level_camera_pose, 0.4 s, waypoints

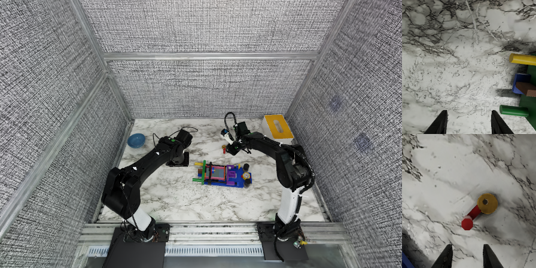R 160 827 567, -35 87 35, 71 0 71, 32. L -115 767 437, -1 97 24, 100 1 1, 43. Camera 897, -1 77 64, 100 1 0
R540707392465587535571500571032 L471692359499597524600501501043

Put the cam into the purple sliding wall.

R536716396464585538571499570032 L471691359499597525600501501044
